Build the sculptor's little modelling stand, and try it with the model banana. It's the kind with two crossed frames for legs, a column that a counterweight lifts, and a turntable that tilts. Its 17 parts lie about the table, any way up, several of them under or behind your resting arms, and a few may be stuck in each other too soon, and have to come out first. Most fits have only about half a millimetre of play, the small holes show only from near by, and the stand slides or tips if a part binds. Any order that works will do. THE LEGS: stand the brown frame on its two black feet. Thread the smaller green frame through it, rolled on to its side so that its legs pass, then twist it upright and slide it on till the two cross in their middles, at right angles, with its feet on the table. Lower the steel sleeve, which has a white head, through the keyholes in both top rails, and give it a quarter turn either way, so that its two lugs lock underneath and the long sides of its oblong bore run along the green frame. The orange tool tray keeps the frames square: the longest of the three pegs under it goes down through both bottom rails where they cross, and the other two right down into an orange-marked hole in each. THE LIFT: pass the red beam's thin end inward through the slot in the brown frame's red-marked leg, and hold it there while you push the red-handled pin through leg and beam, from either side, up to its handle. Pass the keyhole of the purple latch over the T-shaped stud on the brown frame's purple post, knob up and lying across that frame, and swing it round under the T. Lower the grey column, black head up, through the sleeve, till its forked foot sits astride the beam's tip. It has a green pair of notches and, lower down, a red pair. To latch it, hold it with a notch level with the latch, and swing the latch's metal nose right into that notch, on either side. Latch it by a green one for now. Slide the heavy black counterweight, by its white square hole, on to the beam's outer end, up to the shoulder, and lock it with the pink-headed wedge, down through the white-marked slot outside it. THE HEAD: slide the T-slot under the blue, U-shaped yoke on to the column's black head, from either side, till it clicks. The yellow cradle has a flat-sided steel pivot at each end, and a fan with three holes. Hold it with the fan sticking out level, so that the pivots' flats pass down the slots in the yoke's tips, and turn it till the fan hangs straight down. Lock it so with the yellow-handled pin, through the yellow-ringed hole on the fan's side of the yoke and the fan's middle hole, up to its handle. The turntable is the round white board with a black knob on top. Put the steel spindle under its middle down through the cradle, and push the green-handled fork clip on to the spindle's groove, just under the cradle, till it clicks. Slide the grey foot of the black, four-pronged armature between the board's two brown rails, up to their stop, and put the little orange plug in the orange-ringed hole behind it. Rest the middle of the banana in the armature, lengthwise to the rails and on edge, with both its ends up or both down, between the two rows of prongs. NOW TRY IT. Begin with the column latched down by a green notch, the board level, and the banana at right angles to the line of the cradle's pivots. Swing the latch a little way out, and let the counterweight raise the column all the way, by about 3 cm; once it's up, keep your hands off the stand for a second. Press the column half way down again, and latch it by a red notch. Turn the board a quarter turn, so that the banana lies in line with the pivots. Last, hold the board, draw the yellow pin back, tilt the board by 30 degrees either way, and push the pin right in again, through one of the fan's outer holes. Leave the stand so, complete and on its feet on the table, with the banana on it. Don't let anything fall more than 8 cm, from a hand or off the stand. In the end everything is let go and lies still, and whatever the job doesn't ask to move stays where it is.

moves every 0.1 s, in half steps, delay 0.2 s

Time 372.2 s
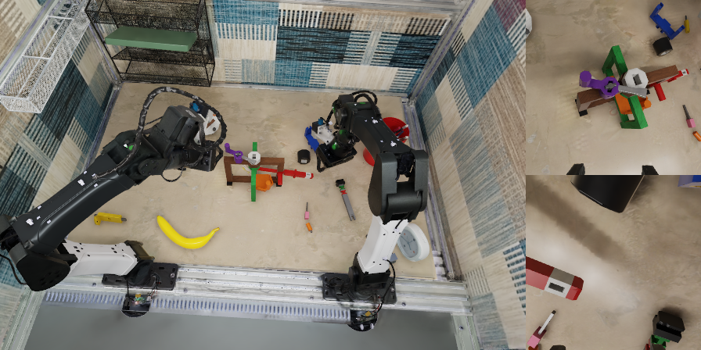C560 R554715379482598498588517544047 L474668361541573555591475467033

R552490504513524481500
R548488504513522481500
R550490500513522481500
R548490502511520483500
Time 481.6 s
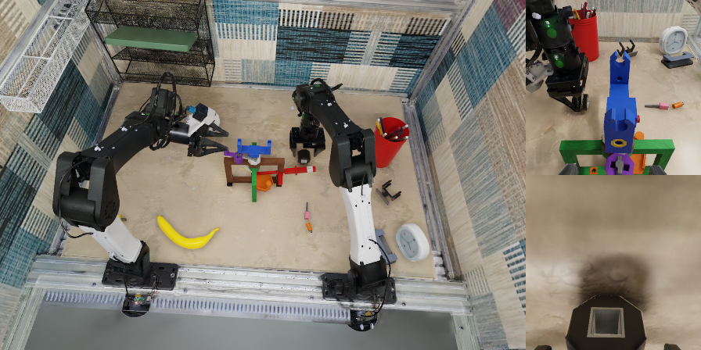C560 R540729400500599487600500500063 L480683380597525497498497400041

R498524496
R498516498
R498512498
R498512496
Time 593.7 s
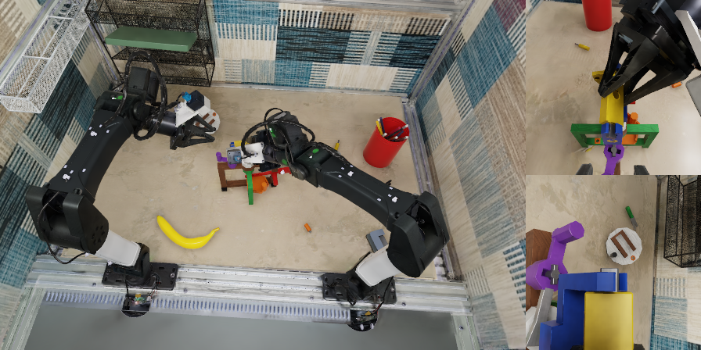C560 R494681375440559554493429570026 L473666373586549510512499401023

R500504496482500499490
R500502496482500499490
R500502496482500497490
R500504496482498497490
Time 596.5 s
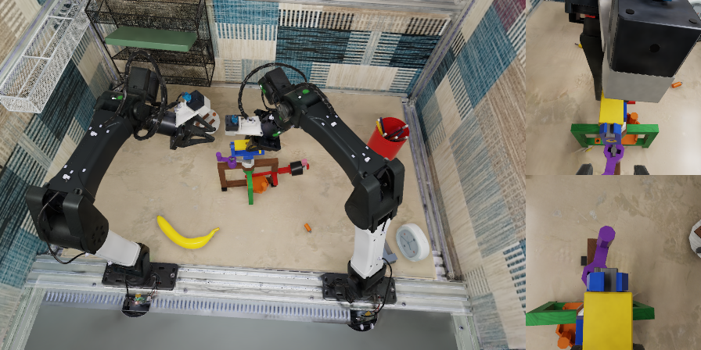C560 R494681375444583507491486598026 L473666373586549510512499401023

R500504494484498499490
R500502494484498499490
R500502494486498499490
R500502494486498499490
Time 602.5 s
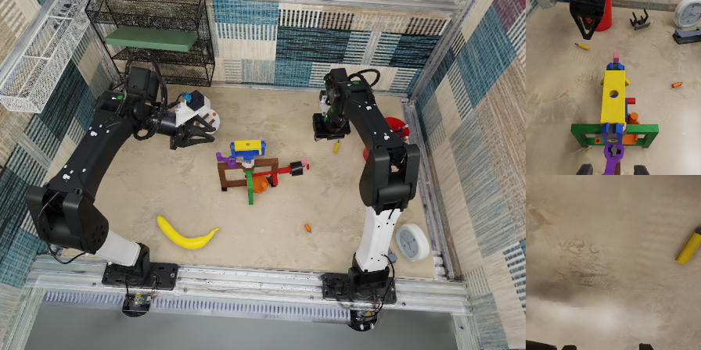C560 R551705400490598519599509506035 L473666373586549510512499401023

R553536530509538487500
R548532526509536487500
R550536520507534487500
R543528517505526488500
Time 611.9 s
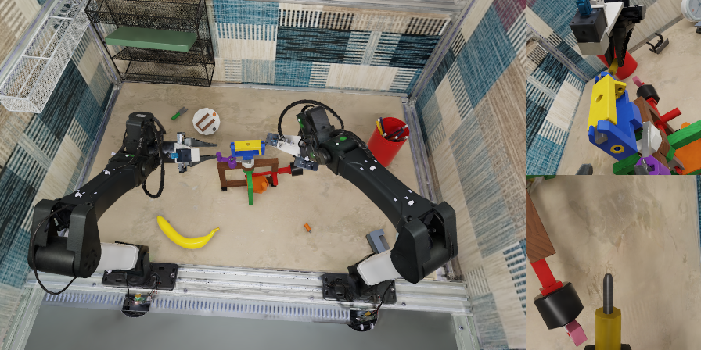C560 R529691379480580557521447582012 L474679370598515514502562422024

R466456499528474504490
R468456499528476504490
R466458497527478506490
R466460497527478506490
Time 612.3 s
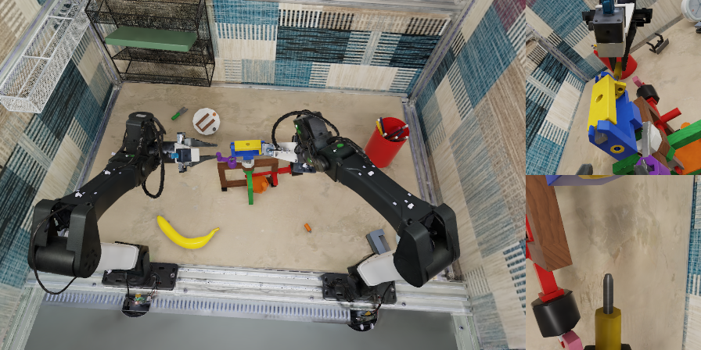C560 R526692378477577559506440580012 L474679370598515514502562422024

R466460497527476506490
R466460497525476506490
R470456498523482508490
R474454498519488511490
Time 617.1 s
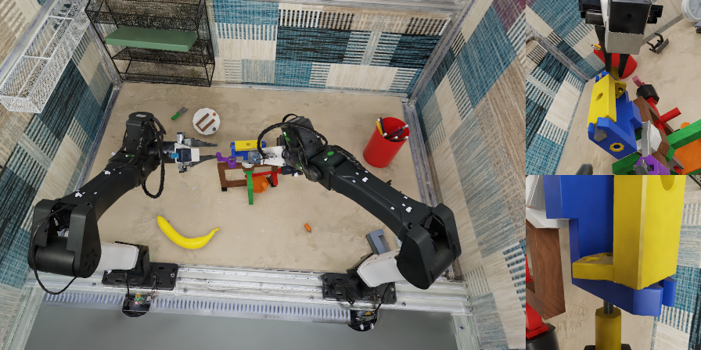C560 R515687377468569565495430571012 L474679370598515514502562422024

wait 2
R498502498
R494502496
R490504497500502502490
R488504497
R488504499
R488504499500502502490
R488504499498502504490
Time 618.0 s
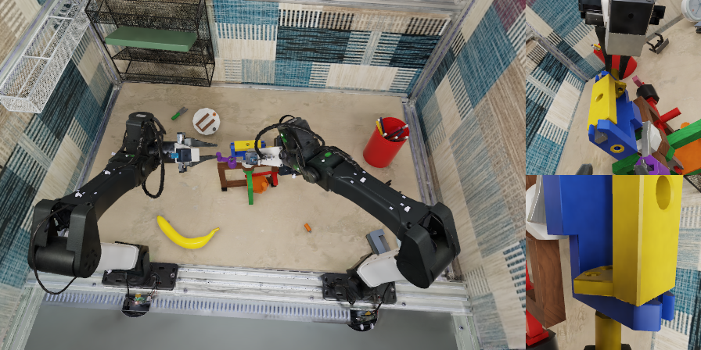C560 R513687377468568566496430571012 L474679370598515514502562422024

R484504497
R488504497
R488504497
R488504497
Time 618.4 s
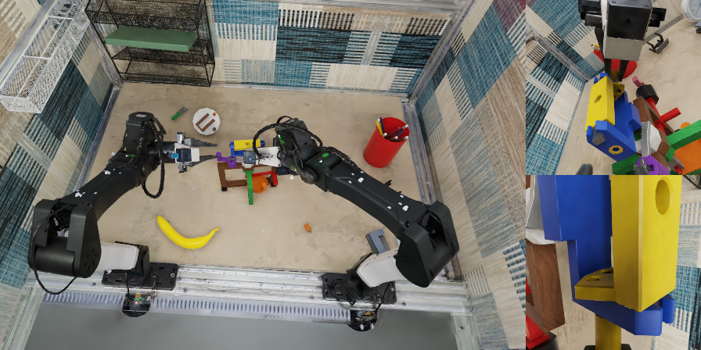C560 R513687377469568567498429571012 L474679370598515514502562422024

R488504497
R488504497
R488504495
R490504495
R490504495
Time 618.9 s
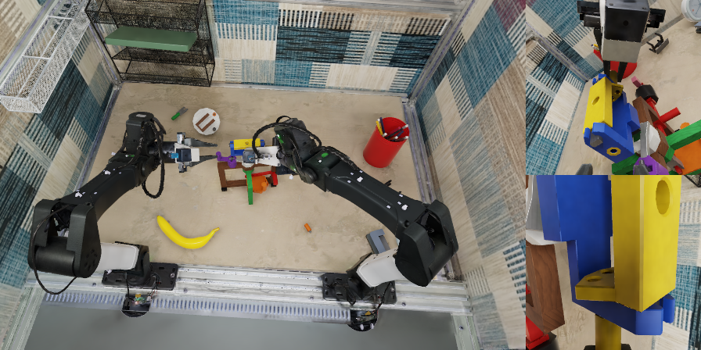C560 R513687377469568567499429571012 L474679370598515514502562422024

R492504495
R494502494
R496504494
R500502496
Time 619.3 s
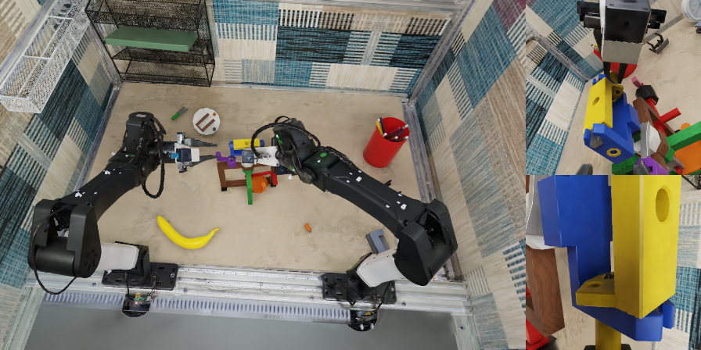C560 R512687377469567567499429571012 L474679370598515514502562422024

R500502496
R500502496
hold
hold
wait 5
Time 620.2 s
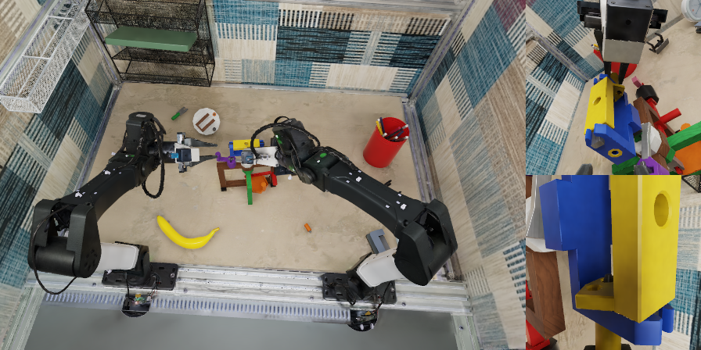C560 R511687377468567566499430571012 L474679370598515514502562422024

R500502498500500500521
R500502498500500500521
R502502500500500500517
R515500509504508496500
R519498511506510494500
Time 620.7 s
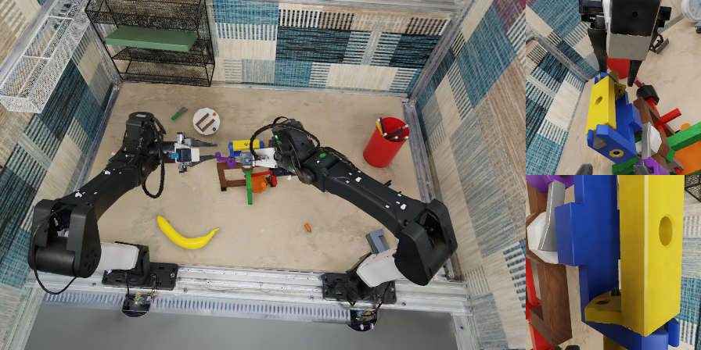C560 R509688375464568564497431572031 L474679370598515514502562422024

R519498511506510494500
R520492502504510496500
R520484494504508496500
R526464472502506498500
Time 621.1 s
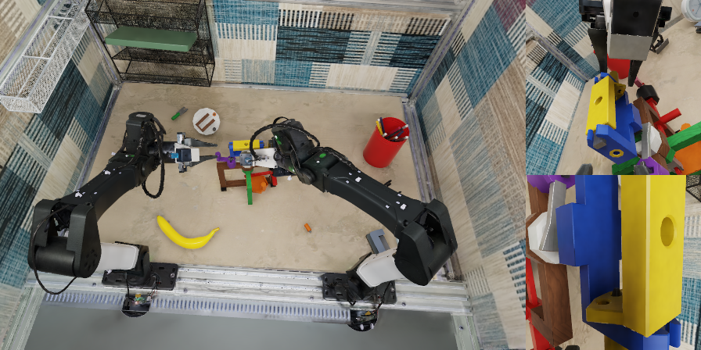C560 R510688376465568564498431572031 L474679370598515514502562422024

R530442453
R525440460504504504500
R516454477504504504500
R507474493
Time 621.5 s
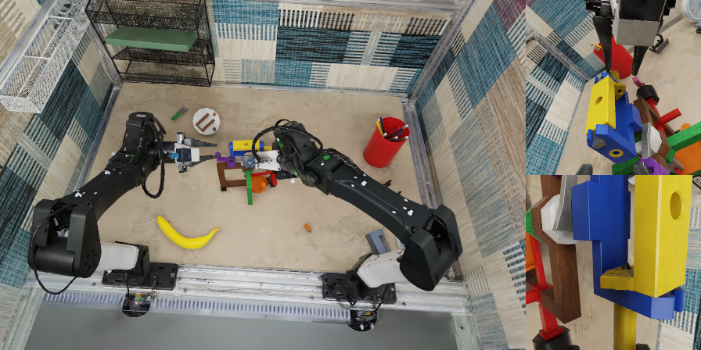C560 R513685372468569565497431572031 L474679370598515514502562422024

R502484498
R500480500
R498478502504502504500
R498478502504502504500
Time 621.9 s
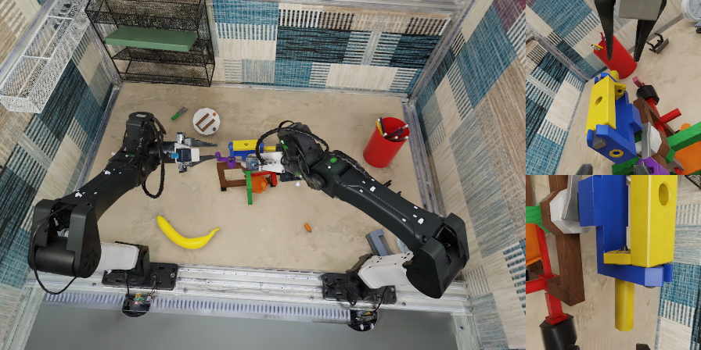C560 R515683369469570565497431573031 L474679370598515514502562422024

R498482502
R500490500
R502494500
R502496500
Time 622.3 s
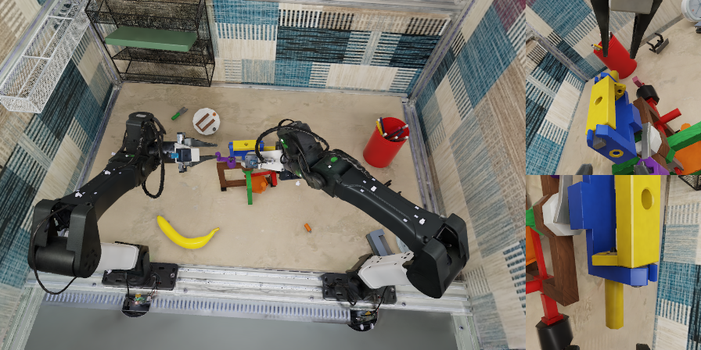C560 R514681370469568566499430572031 L474679370598515514502562422024

R500496500
hold
hold
hold
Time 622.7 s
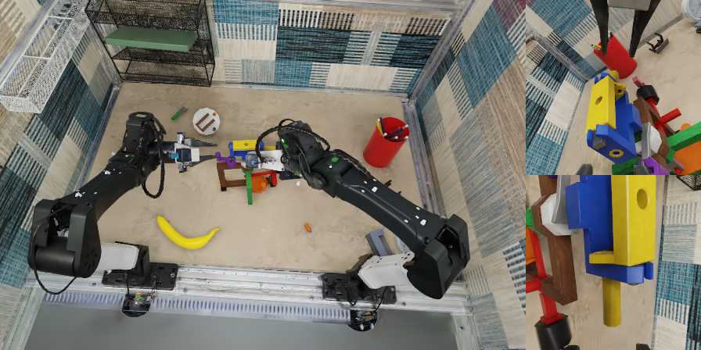C560 R514681370468568566499430572031 L474679370598515514502562422024

L496494520488490503510
L493490543474480506510
L491486559464472507506
L489482569460468507500
L487490565456466507500
L485496565454464508500
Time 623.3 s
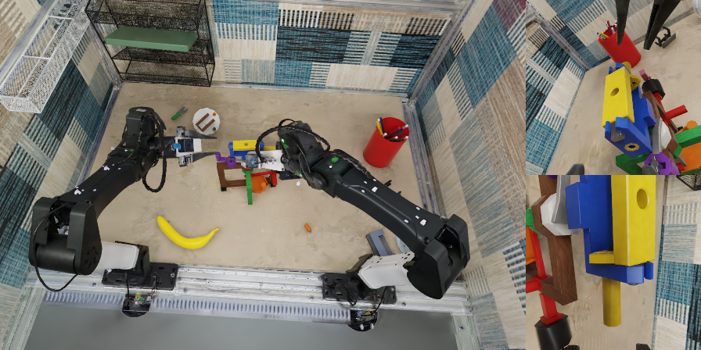C560 R514681370468568566499430572031 L474678375596519520507554416033

L485500561452462508500
L487502559453462510500
L486504555455462510500
L486508555457462509500
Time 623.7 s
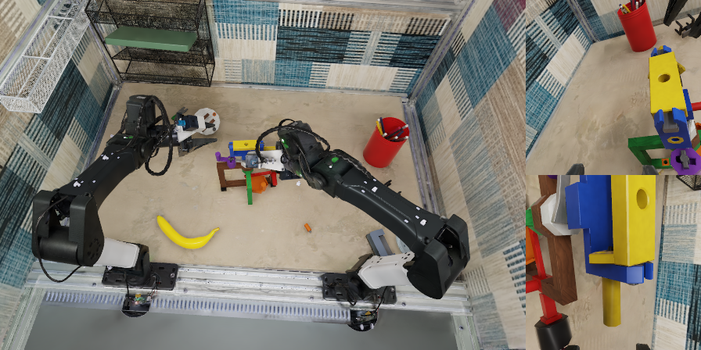C560 R514681370468568566499430571031 L472677384591528531520536409033

L488514551457460509500
L488518549457460509500
L488520549459458509500
L488522549461456511500
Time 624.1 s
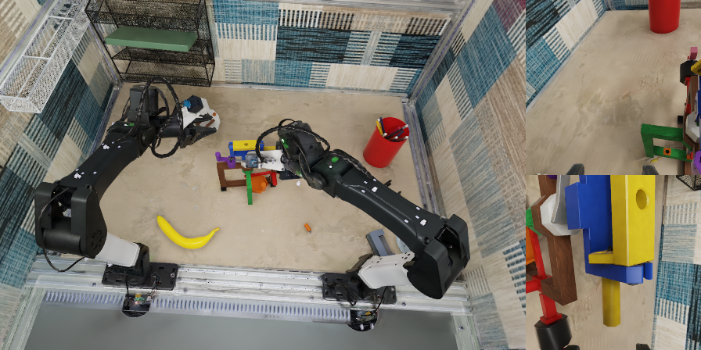C560 R514681370468568566499430571031 L470678391583540539535518408033

L488526549463456511500
L490528549465454513500
L488534547467454513500
L488536547469452515500
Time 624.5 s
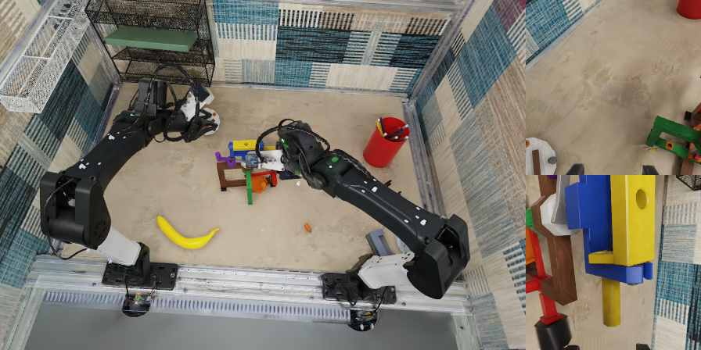C560 R514681370468568566499430571031 L469682397572553545551502414033

L488540547471450514500
L488542549473450516500
L488546547477448516500
L486548547479448518500
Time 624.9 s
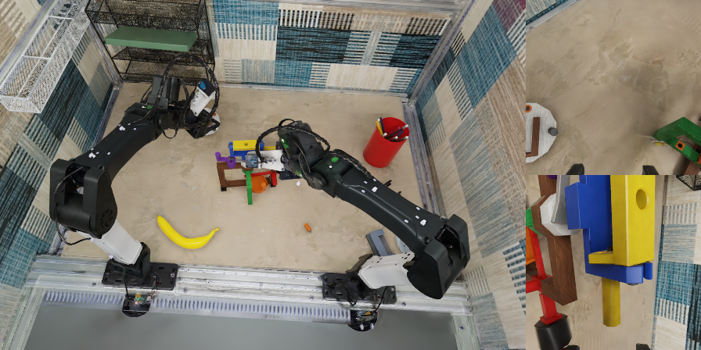C560 R514681370468568566499430571031 L469689402558566548568493427033

L486550545481446518500
L486548547485446519500
L484548547489444519500
L482548546492444521500
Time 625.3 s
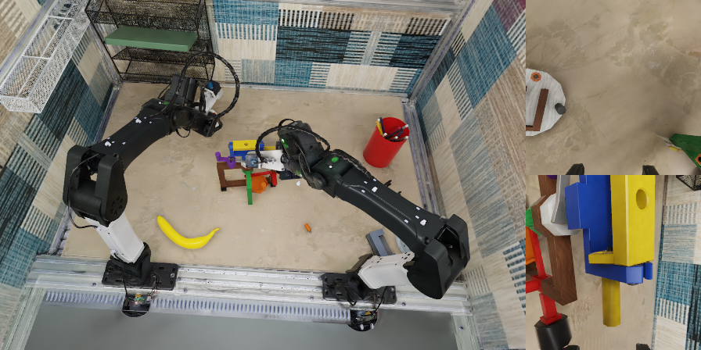C560 R514681370468568566499430571031 L469698407540577550584492446033

L480548546494442521500
L477548544498442520500
L479530534501456516500
L478526530503458516500
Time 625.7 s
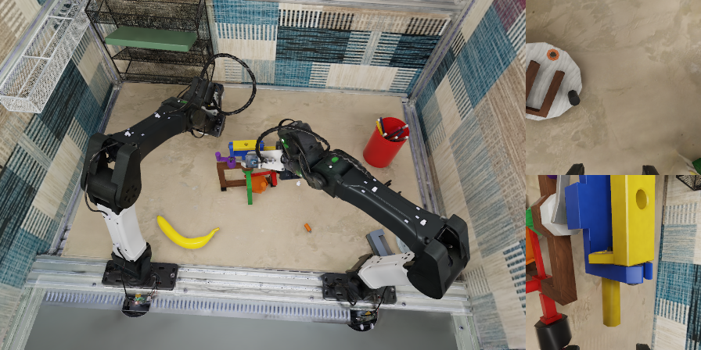C560 R514681370468568566499430571031 L468707411520584551594498467033

L480518530505462516500
L484518531507464513500
L486516523505472512500
L485516519505474512500
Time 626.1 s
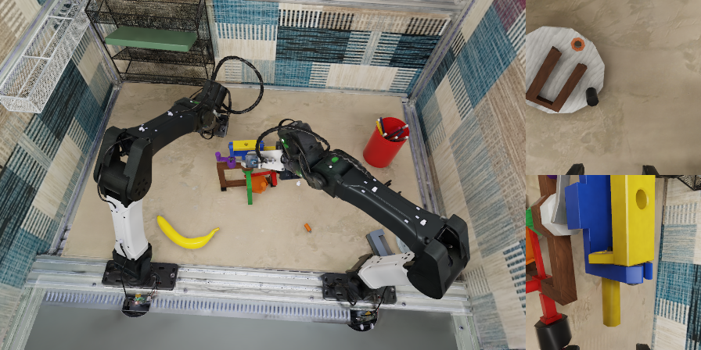C560 R514681370468568566499430571031 L467713414504585552599505485033

L486510521507476511500
L488510521509478511500
L489512519507480511500
L489512519507480509500
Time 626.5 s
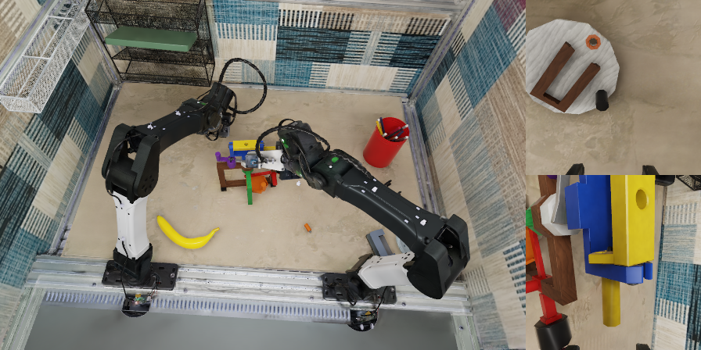C560 R514681370468568566499430571031 L465716416494585553599509496033

L490512521507480509500
L489506517507484509500
L491502515507488507500
L493496513504492506500
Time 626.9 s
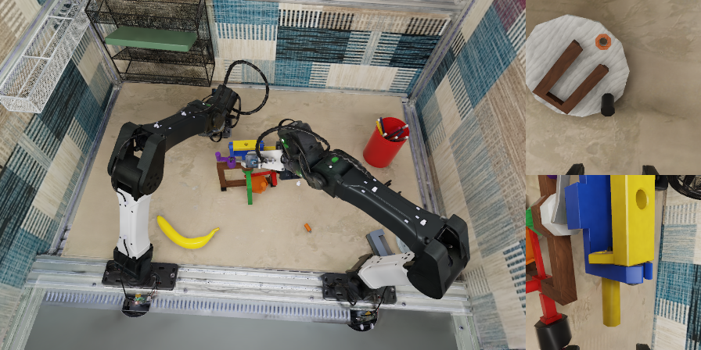C560 R514681370468568566499430571031 L465719417488584553599512503033

L495496512504494506500
L495496510504494506500
L495500510504496506500
L496500506502496504500
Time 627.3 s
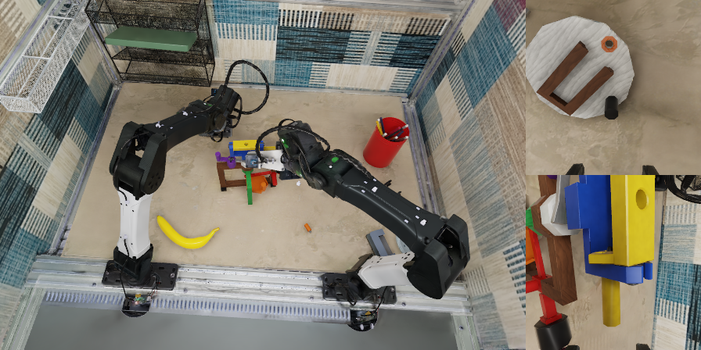C560 R514681370468568566499430571031 L464719417486583553599513506033

L498500504
L498498504
hold
hold
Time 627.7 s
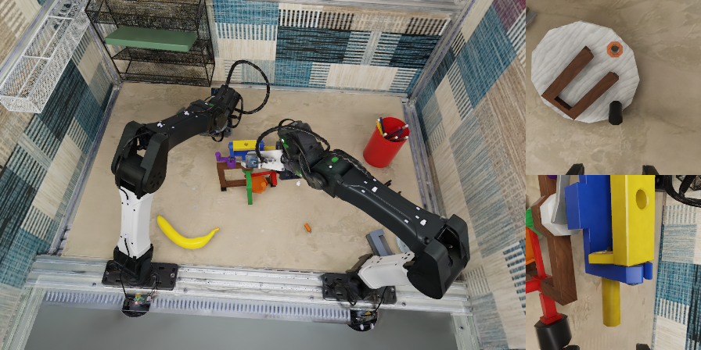C560 R514681370468568566499430571031 L464719418483582554599515508033

hold
L495520514
L490538527
L490542531
L488540531
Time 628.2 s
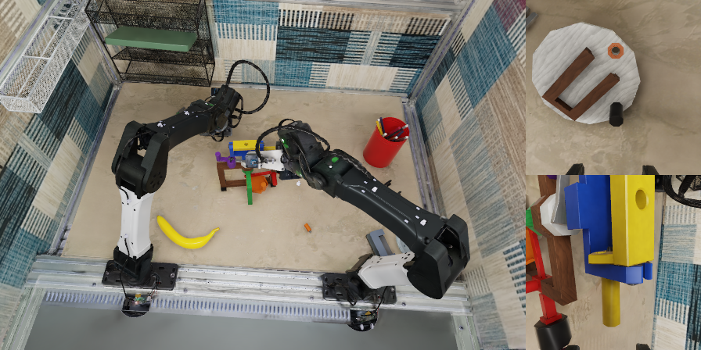C560 R514681370468568566499430571031 L464720419482582554598515508033

L491526533
L495518533506502496500
L498516530506504496500
L500514524504504496500
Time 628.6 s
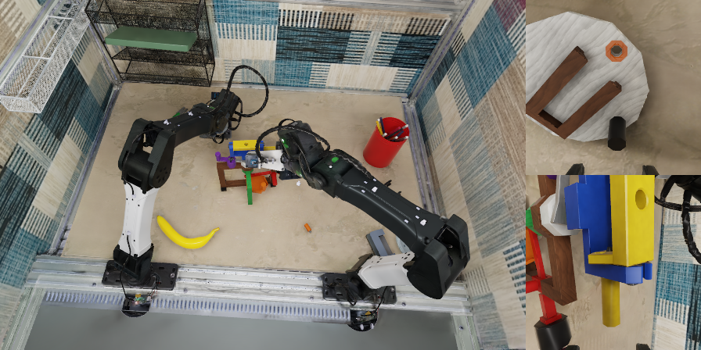C560 R514681370468568566499430571032 L462727422481583553598517509033

L500514522
L500512520
L498512520
L497512518
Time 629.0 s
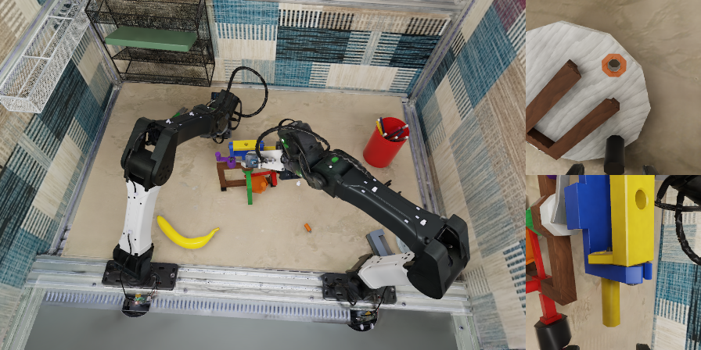C560 R514681370468568566499430571032 L462730424481582554598517510033

L497512516
L499508514
L501504512
L501500510
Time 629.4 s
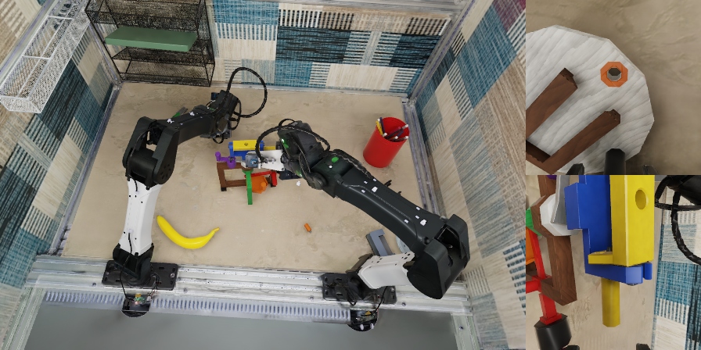C560 R514681370468568566499430571032 L461732426481582554598517510033

L501500510
L501500508
L500500506
L500500504
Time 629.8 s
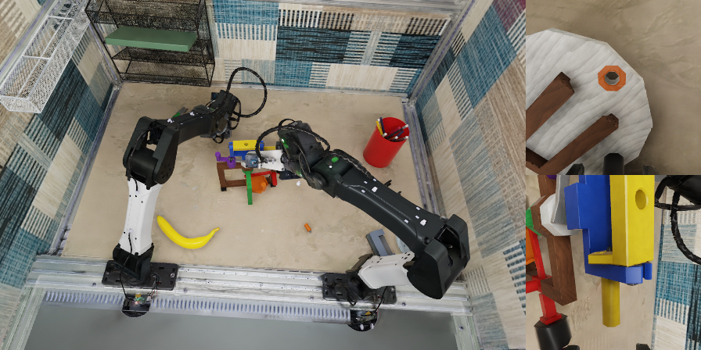C560 R514681370468568566499430571032 L461732426482582554598516509033

hold
L502500502500500500466
L500500500500500500466
L500500500500500500487
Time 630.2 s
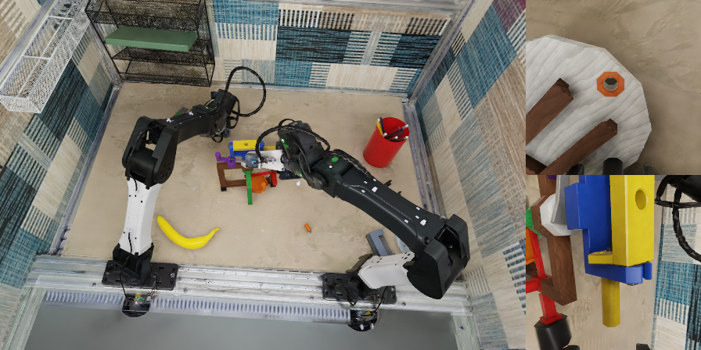C560 R514681370468568566499430571032 L461732427483582555599515508023

L498502498498500502489
L498502498500500502489
L498502498500500502489
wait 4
R510502497498506504500 L498488498
R520502494497514508500 L500476498
R530504494495520512500 L500462498
R537506491493524515500 L500450498
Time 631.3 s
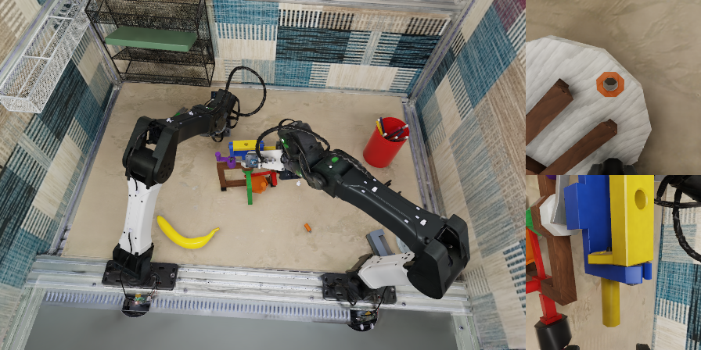C560 R514681370468568566500430572032 L462732427484582555599515508011

R545508488491528515500 L512424499502506498490
R551510486491532517500 L524400496502514498490
R557514485489536517500 L534380493504520496490
R559518483487536517500 L537364483504526494490
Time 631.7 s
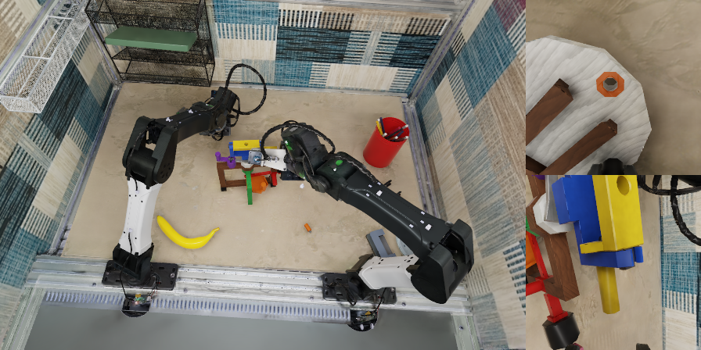C560 R516680369469567568512432572032 L461730427483583553598516506011

R557516483487536517500 L540356475504530494490
R557518483487536517500 L539358467502534494490
R547520484489528511500 L532390471500528494490
R549520484489528511500 L527400462498530496490
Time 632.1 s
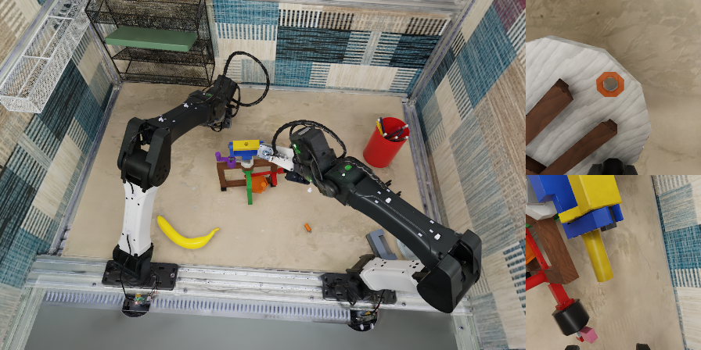C560 R522679367473566570530436571032 L465717426489584554599516496012

R551522484487530513500 L524402452498534496490
R557522481487532513500 L526396448498536496490
R559520479487536517500 L528380444502542494490
R561520479487538517500 L529374439503544492490
